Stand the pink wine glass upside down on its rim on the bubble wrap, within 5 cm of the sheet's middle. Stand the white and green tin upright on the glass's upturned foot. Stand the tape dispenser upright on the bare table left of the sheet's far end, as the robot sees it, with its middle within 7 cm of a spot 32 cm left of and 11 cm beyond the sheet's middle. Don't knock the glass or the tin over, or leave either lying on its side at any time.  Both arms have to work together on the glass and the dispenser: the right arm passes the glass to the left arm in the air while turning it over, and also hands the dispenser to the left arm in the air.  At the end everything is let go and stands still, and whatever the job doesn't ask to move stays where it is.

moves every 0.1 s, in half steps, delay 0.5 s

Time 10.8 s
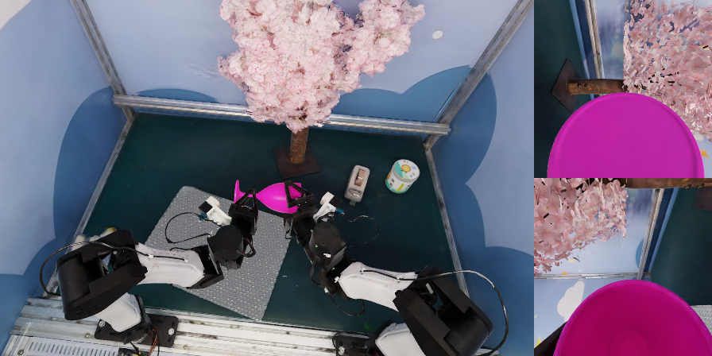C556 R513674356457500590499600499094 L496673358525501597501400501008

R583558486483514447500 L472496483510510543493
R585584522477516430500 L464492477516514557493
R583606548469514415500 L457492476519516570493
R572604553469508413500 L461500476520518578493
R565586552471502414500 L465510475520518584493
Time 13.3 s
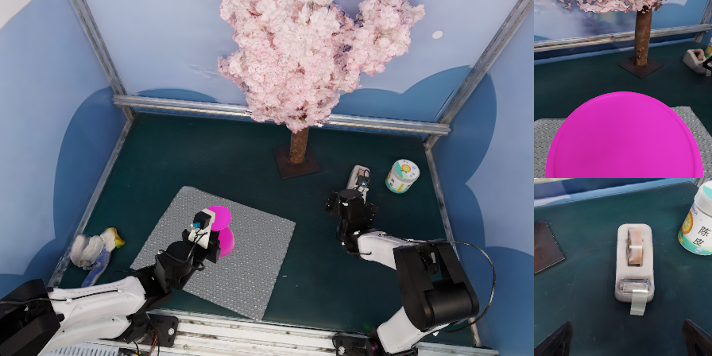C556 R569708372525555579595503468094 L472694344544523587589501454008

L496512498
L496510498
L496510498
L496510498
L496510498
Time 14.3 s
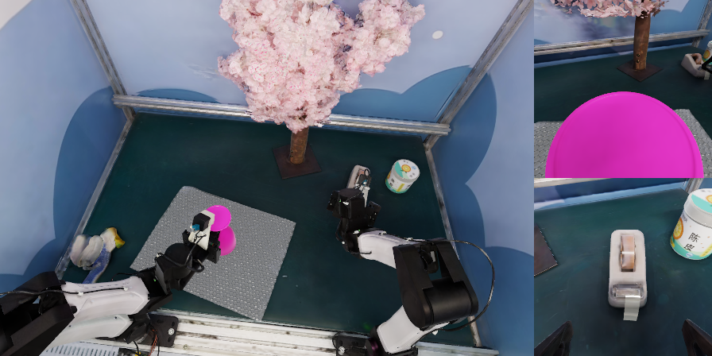C556 R571707372529554579594501465094 L472694344545520587589500454008

L498510498
L498510498
L498510498
L498508498
L498508498
L498508498
L500508498
L498508498
L500508498
L500508498
R506510516 L500508498498500502540
R513522531500502500500 L500506498498500502540
R521534548 L500504498498500500540
R524540558 L509466505509500489540
R522534560 L509460507511500487540
R518528563 L509456509511500485525
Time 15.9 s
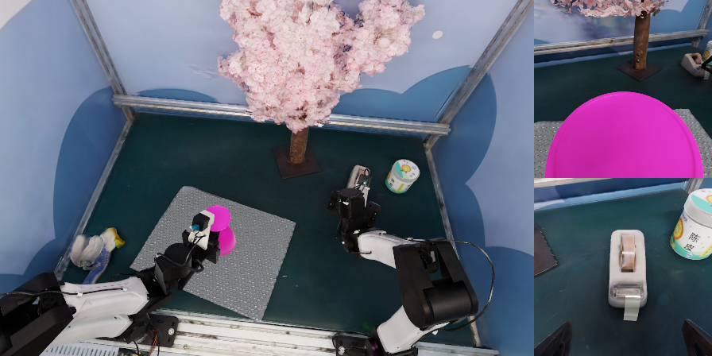C556 R571707373529554579594501465094 L472695344545521587589501454019

R513522555 L509456509511498485508
R511520549 L511460507511500487500
R508516535 L504470498503500492500
R505514526 L497480490498498498500
R501508514 L490492481490498503500
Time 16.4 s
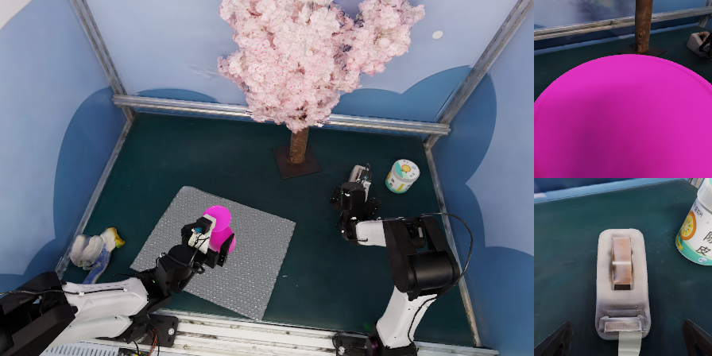C556 R576715382532555577592501462094 L470700342544529585588504454090

R499504508 L485516473483498510500
R498504502500498498460 L479534472477498516500
R498504502500498498460 L477542470474498521500
R498506500498498498460 L477540468472498521500
R498506498498500498460 L474538462472498523500
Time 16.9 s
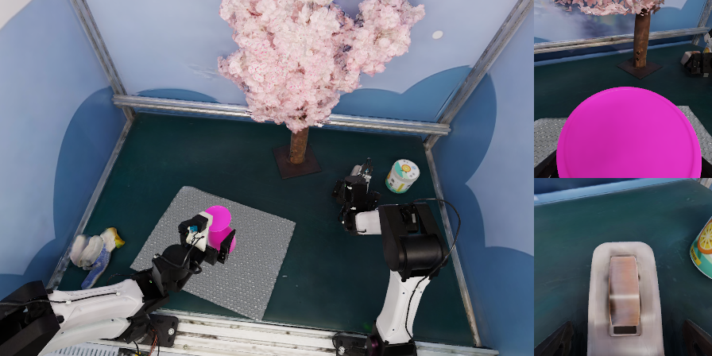C556 R579719391531554578593502463094 L471692342546520587588499453095

R498504498498500498460 L469534455468498523500
R500504498498500498460 L463532451466496525500
R500504500 L461510456468496525500
R500504500 L460490462472494525500
R505502512 L463474472478494524500
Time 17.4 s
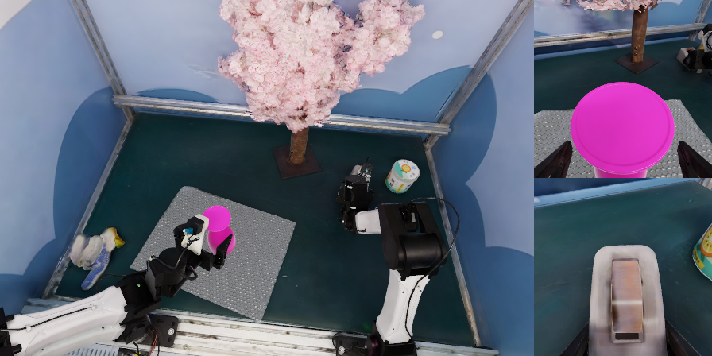C556 R579719391530553579593502463057 L469691336546529584588498453095

R513498525 L466460477484494520500
R515486535 L470454485490500517500
R518472536 L477448490491506515500
R506430518500494502490 L490450503493524515500
R492388501502486502490 L501452514495540513500
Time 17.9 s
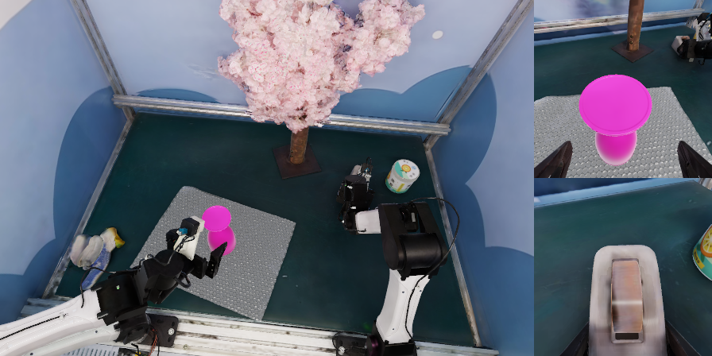C556 R579719391530553579593502463057 L467683329546540579587496452095

R453368474506464501490 L518468520495558513500
R419352458510442503490 L541480512497574510500
R394352446519428506490 L561486506497586506500
R384368441519418506490 L569480503500592500500
R371386438517414506490 L569468505505592493500
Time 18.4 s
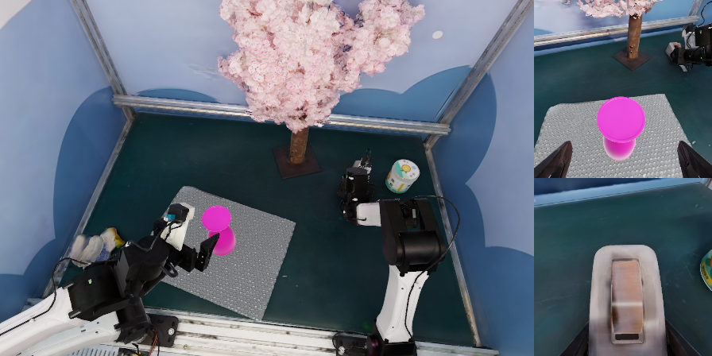C556 R580718395529558576594499465057 L462666331546541579587496451095

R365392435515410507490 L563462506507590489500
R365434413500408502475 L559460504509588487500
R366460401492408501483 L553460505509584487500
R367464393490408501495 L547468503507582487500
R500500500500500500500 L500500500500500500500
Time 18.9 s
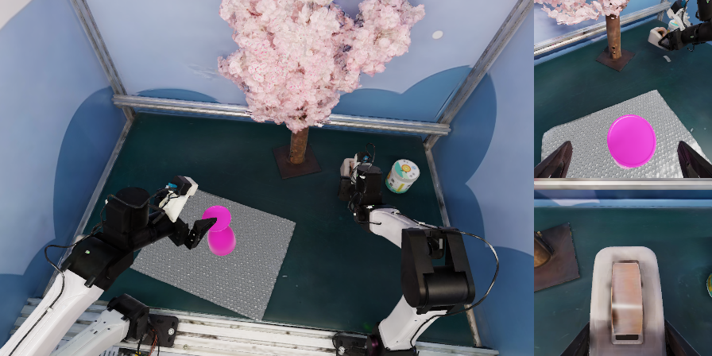C556 R567695387498554584600501502025 L465664340567548557566498424095

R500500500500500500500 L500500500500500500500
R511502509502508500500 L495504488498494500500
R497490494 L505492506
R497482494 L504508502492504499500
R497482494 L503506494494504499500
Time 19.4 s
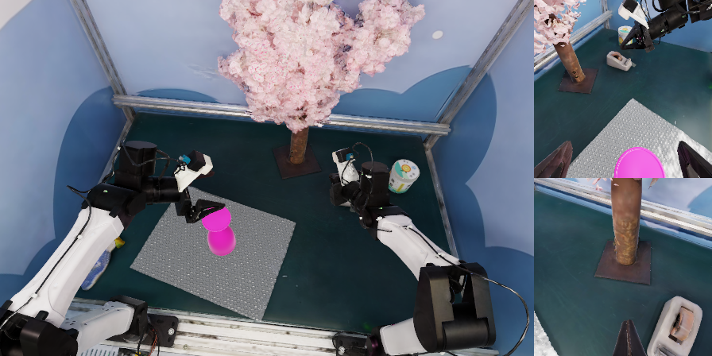C556 R548685376459553574588501548000 L473659350585544528531501405095

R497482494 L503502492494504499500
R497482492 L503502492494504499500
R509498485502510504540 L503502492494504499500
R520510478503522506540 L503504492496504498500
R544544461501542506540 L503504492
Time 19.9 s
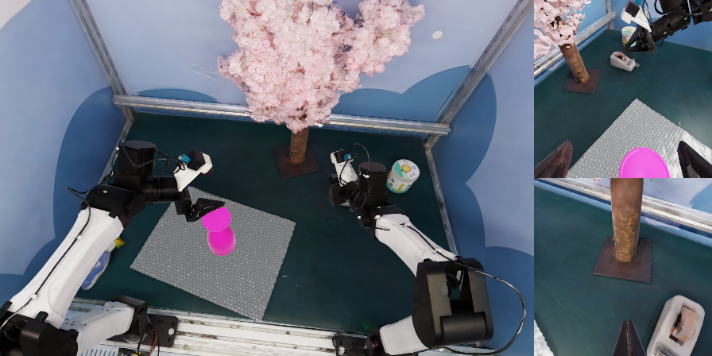C556 R550687379464554576590499543000 L472659349584544533536502407095

R564572454499560508540 L501504494
R573582449499572508540 L502504496
R580574454503578508531 L500504498
R573546469509570507514
R564528480513562507506
R545510491513542505500
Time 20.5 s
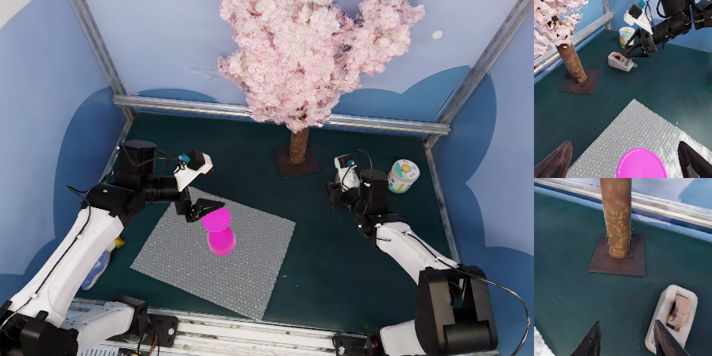C556 R554693373474555580595501531064 L472659349584544531534500406095

R530508495509528505500
R518510494504516504500
R511512493500510502500
R509518489498508502500
R507520489496506500500
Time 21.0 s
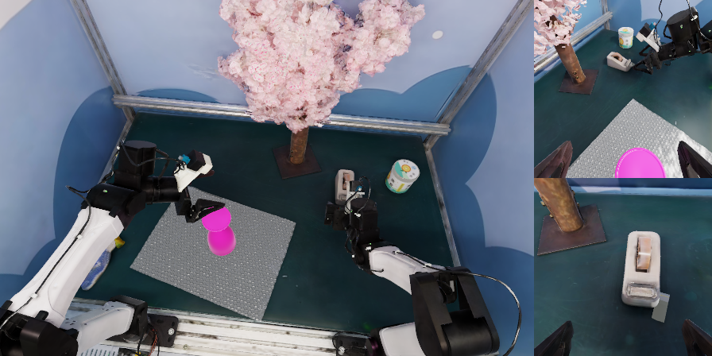C556 R564704365503554584600502495094 L472659348585544531534500406095

R505518491496506500500
R501512494
R500504498
hold
hold
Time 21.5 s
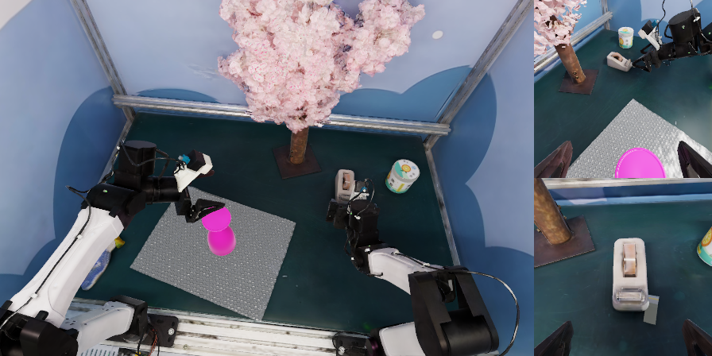C556 R566704365507552585599503490094 L472659348585544530534500406095

hold
hold
R502512518 L504496502500508500500
R504522536500498500500 L508492503500516498500
R506534560500496498500 L519486506500532496500
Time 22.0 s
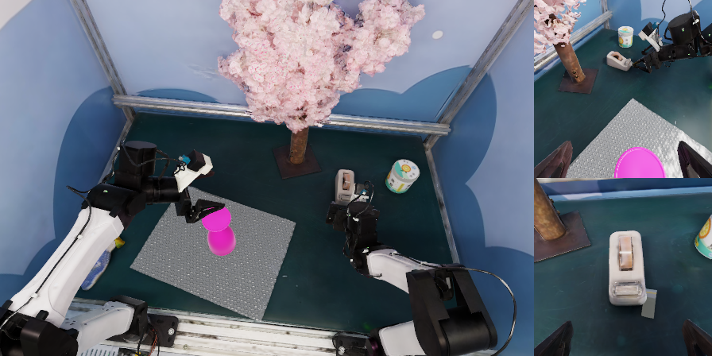C556 R566705365509553584599503488094 L472659348585544530534500406095

R506524580504494500500 L523472508503546492500
R505510592510494501500 L525464508505554489500
R503504590512494501500 L524466500503558490500
R500504578510492501500 L519472488501552490500
R501504570510492499500 L514478481499542490500
R500500556508494499500 L505484471497528492500
R501498546506494499500 L501486474495516494500
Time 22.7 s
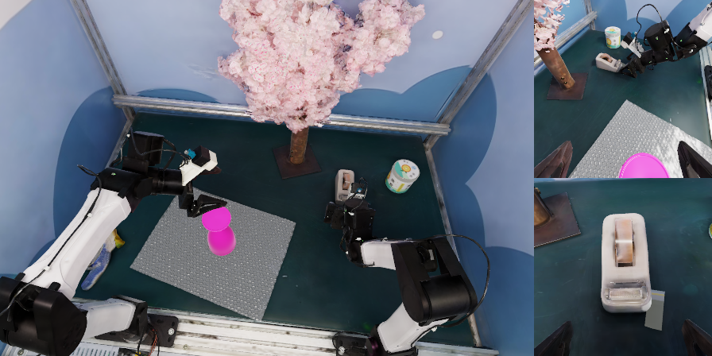C556 R567715371510558581599502487094 L475659351588544517519499402095

R499492532506494499500 L500486480495508494500
R500488524506494499500 L501486488495504494500
R500490516504496500460 L501488492496504496500
R500490516504496498460 L501488494496502496500
R499490514502496498460 L500490496
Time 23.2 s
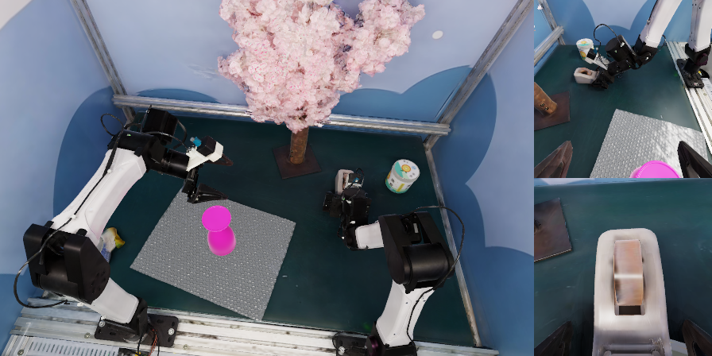C556 R567720383509555583599503488094 L478656353591541493492501400095

R499490514502496500460 L500496498
R499490514502496500460
R499490512504496500460
R499490508
R499490506
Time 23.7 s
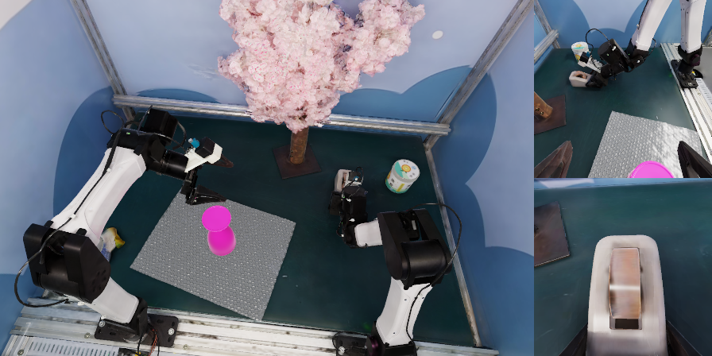C556 R568720384509555583599503488058 L479655351592539491490501400095

R499468506
R499444506
R485404495504490500490
R473364487504480502490
R443346471510460501490
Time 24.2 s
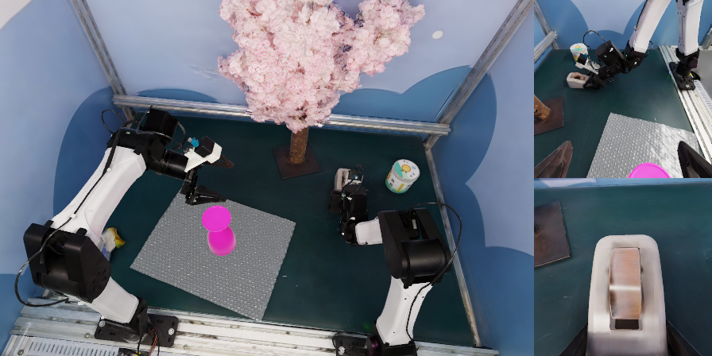C556 R568720385508555583599502489058 L479655351592539491490500401095

R420348462516444502490
R403372451514430503490
R393402438508422503490
R386416429504418502490
R382416425506416501490
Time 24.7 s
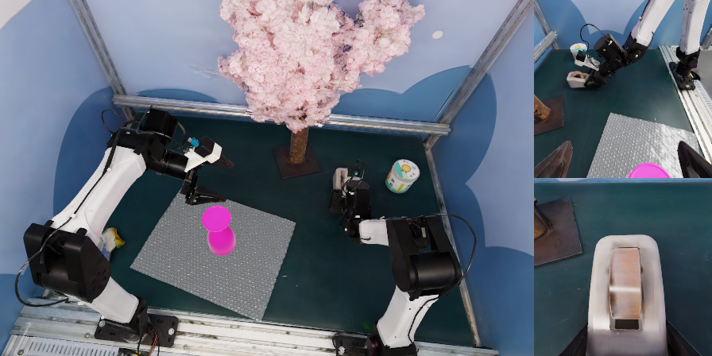C556 R565710382500559581600502498058 L479655351592539491490500401095

R378404426508414503490
R376388428513412507490
R376380428515412509490
R380384421515412509490
R381392413511412509490
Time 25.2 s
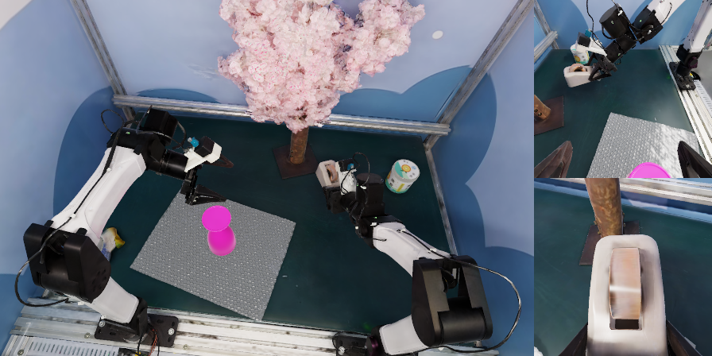C556 R550695373466559573592504539058 L479655351592539491490500400095

R384398405509410509490
R388404403505412508490
R394418404501414508490
R413442412497428506490
R434458418493440507490
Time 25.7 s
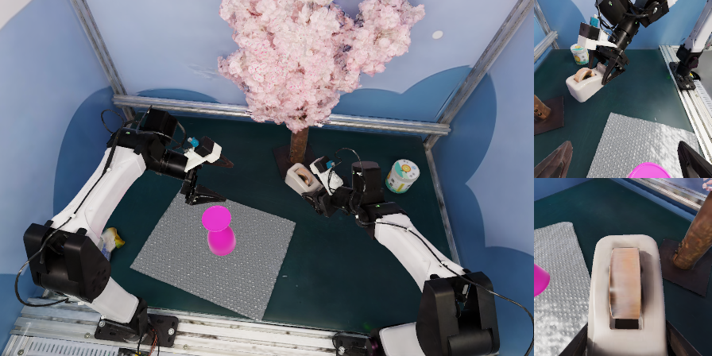C556 R530680364434557549562504579058 L479655351592539491490500400095

R461474433493460507490
R479478450493474509490
R488478461493484509490
R489476469495488511490
R489474473495490511490
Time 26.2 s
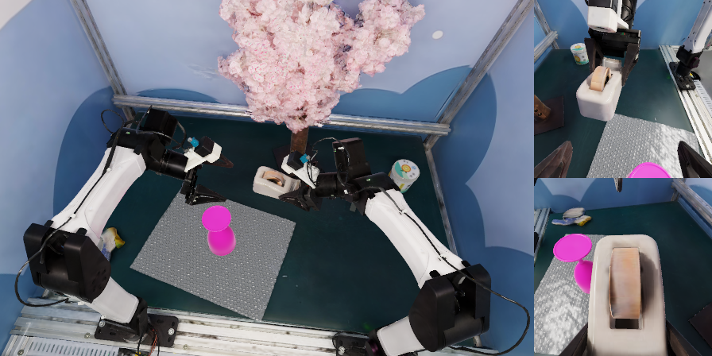C556 R512666355418555518521500598058 L479655351592539491490500400095

R487472473497490512490
R488474477497490510490
R490476481499492510490
R495480486501494508490
R497486490
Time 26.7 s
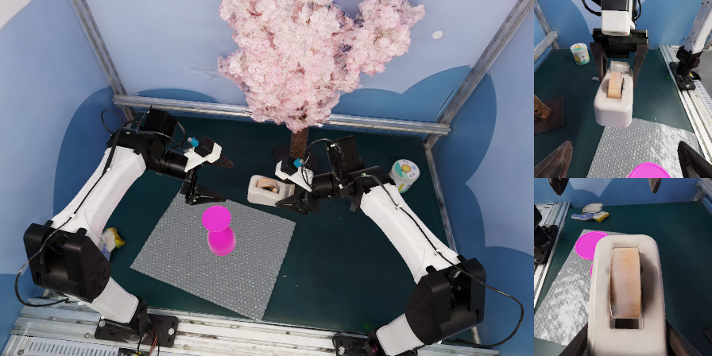C556 R511666352418556511514502599058 L479655351592539491490500400095

R499490494
R502492498
R502494498
hold
hold
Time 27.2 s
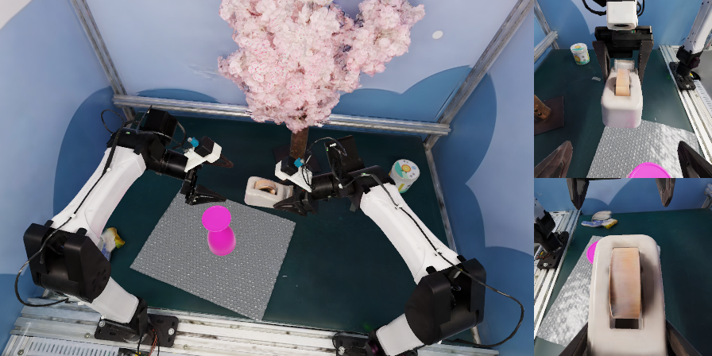C556 R509664349415552506510505599058 L479655351592539491490500400095

R502504502
R502506502
R500504502
R500504502
R502504502
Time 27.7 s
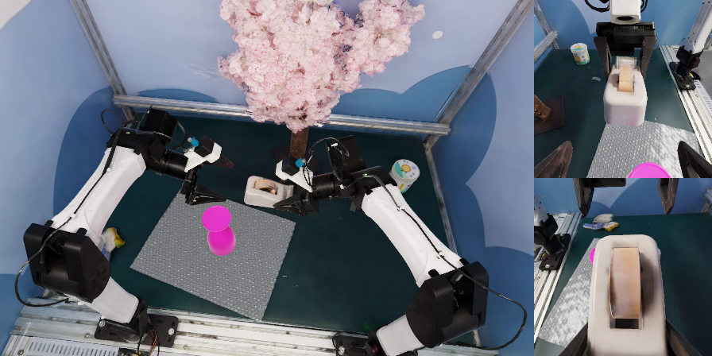C556 R509663349415552506510503599058 L479655351592539491490500400095

R502504502
R500504502
R500504502
R500504502
R500504502
R500504502 L520504498500502500500
R500504502 L540508496
R500504502 L558514494500504500500
R500504502 L567520491
R500504502 L562516496504502500500
R502504502 L554512499506500499500
R502504500 L548508499508498497500
R502504500 L544508500508498497500
R502504500 L538506498508498497500
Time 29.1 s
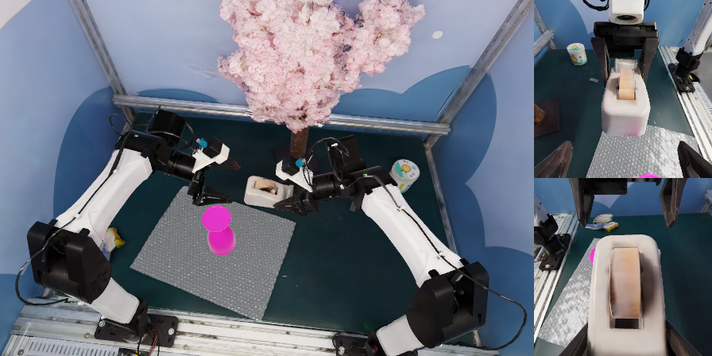C556 R509663349415552506510503599058 L485657350591539488488497401095

L534500499510498497500
L524496500510498497500
L514496499508498497500
L508492497508500497460
L506494495508500499460
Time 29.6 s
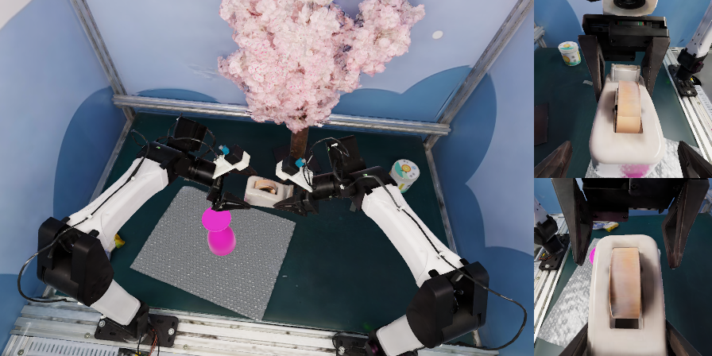C556 R509663349415552506510503599058 L494661349591539487487495401095

L505494493508500499460
R498502496 L504494496508500499460
R498502496 L504494498508500499460
L504494498508500499460
R498502496 L504494498506500499490
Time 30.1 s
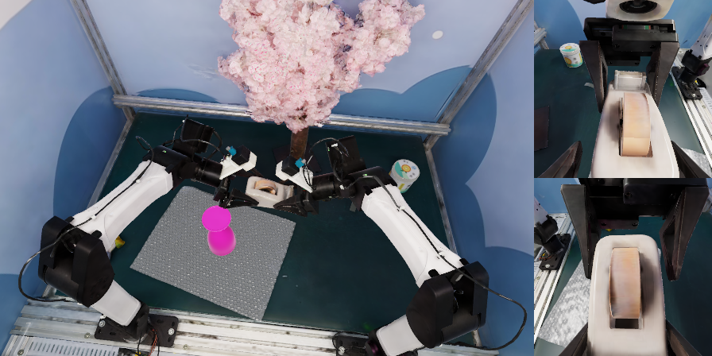C556 R510663349415552507510503599058 L497662350591539487488496401058

R498502496 L502494498
R500502498496502498538 L504496500
R500502498494502499538 L504496500
R502502498496502498532 L502496500
R506504499 L500486500501504492490
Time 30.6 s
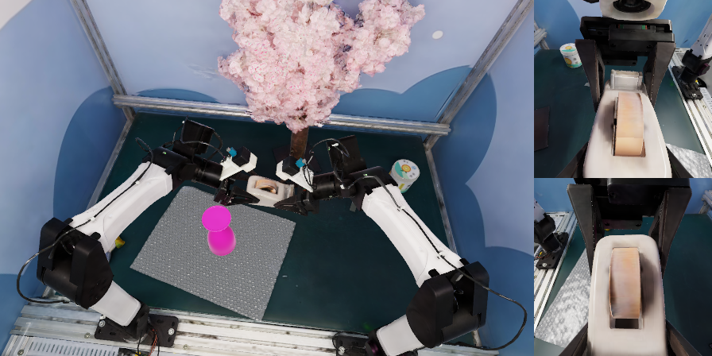C556 R510663349415552507509501600058 L497661349591539489489497401058

R528494499 L500482498501506492490
R548482497 L502482498501506492490
R588472497498508496500 L474482499501496492490
R623462502500514496500 L448482503499486492490
R640492512497534494500 L400482506499466494490
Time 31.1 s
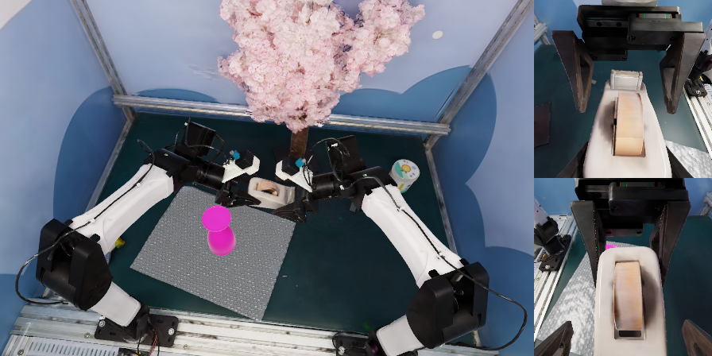C556 R509662349414551506509503600094 L497663349590542490490498400058

R640524518495548492500 L370476507501452494490
R631558525491560493500 L350480509502444496490
R629578542489568493500 L345488515502440498490
R630582559491576491500 L345510521498438498490
R636580571495580490500 L345534521492436499490
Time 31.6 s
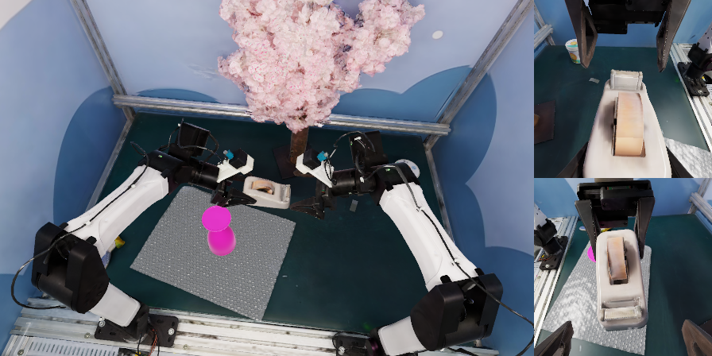C556 R526656351415549516520502598094 L490663350591541497497499400058

R640574575497584490500 L350552523490436499490
R644570574497586490500 L354558525492436499490
R648568576499588488500 L358568530496436498490
R652566573499588488500 L359574536498436500490
R656566571499590488500 L361584542500436502490
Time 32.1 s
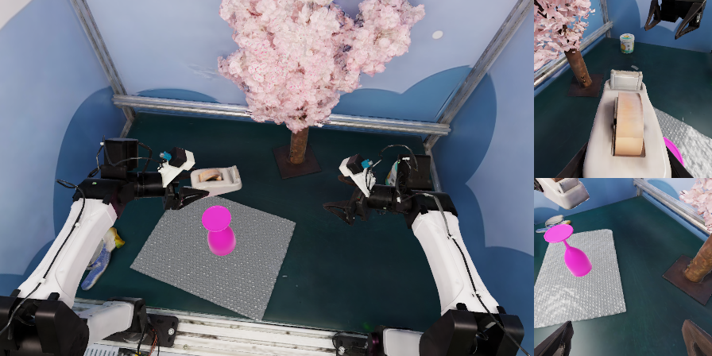C556 R549667354427551545556507582094 L458661353585538537539503408057

R662570570497592490500 L360586548502434504490
R664578568495594490500 L358588550505434506490
R667582564495594490500 L355590555505432506490
R667576558495594490500 L349586557505430508490
R666570552497592490500 L345582558507428509490
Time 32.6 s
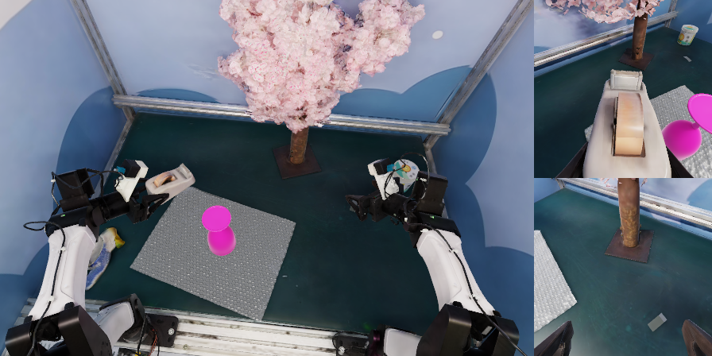C556 R572678364458554573588507546094 L430675356563539567574497433057

R645556540497580490500 L362574550509436511490
R626538532501568488500 L380568544513444513490
R595508523503548488500 L413550533516462515490
R570494515505534487500 L436536526516472515490
R553494509503524490500 L454522521516482517490
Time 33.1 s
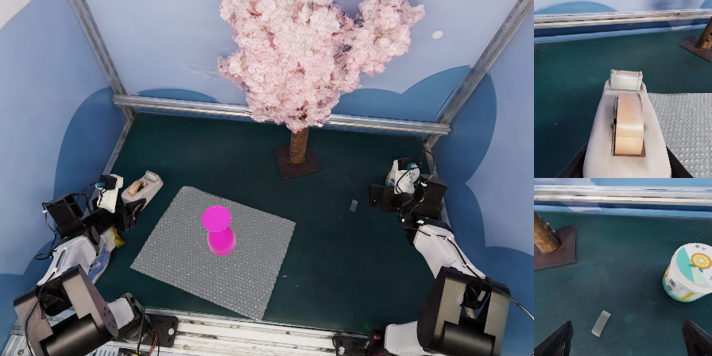C556 R594693374497559581600507499094 L407698363533543584594493466057

R543502504499518490500 L466520517516486515490
R538506502499514490500 L471522513511488513490
R536506502497514490500 L475526507509488509490
R530506503497512492500 L477522506509488509490
R522504502497508494500 L477518506507488509490
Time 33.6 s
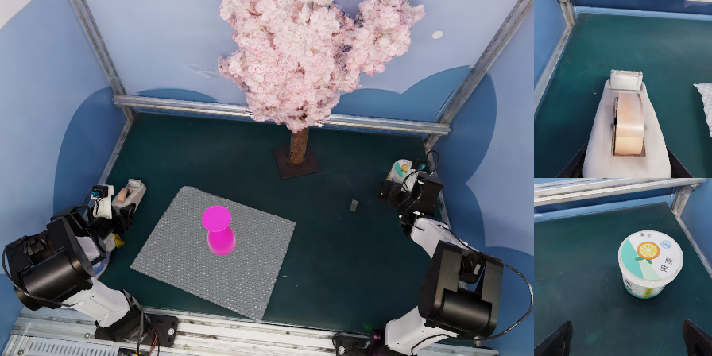C556 R604697378515559579597506477094 L395713366517544588599493485057

R512502499 L478512504505488508490
R506502497 L480510500503488506490
L480510500501488506490
R496502500 L482510498498488504490
R496502500 L482508498498488504490
